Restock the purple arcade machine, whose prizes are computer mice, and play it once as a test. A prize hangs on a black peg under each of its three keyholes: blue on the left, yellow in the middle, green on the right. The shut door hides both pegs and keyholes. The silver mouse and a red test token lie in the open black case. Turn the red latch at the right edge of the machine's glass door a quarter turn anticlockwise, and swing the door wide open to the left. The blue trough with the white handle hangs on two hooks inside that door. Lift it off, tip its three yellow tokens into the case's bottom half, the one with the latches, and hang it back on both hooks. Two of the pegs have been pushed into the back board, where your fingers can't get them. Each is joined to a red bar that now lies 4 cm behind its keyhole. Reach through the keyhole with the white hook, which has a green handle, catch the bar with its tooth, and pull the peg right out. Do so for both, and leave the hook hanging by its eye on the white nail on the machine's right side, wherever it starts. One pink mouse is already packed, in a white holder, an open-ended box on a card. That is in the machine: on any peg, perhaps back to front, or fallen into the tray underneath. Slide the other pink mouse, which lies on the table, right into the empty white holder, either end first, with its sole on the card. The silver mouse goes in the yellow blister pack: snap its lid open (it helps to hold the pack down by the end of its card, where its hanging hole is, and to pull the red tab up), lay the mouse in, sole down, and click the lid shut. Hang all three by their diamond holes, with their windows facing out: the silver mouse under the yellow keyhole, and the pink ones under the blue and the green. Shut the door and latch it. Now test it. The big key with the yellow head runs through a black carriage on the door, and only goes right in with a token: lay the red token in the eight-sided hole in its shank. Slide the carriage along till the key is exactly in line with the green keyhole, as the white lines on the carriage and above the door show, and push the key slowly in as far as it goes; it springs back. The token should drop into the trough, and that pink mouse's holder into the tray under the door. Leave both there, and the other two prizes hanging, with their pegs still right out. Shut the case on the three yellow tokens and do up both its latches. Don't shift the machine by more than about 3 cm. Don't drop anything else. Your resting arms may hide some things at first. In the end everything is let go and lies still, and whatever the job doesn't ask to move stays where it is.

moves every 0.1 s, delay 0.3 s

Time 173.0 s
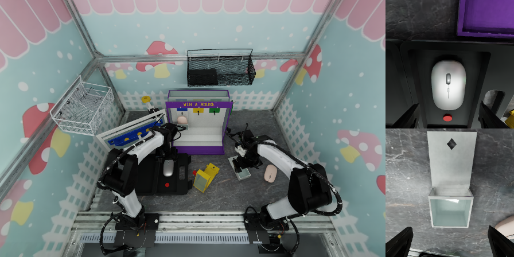C552 R571704336499600502595500530091 L464703351500600499600500500071

hold
L500510504502500500500
L500518507504500500500
L500524508504500500500
L500522506503500500500
L500519505
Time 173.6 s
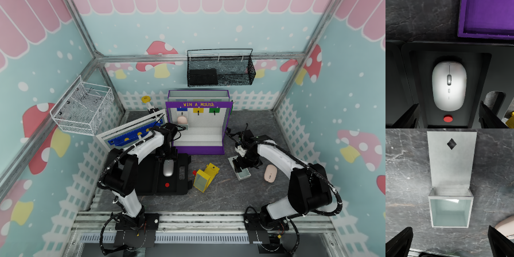C552 R571704336499600502595500530091 L464704352499600500600501500071

L500516503
L499516500
L499514499501500501500
L500514499500500500500
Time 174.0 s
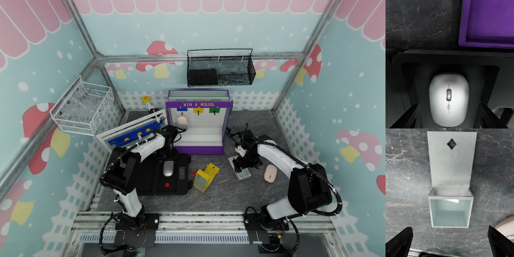C552 R571704336499600502595500530091 L464709353499600502600501500071

L501513498
L501514496498500499500
L501513495
L502510496
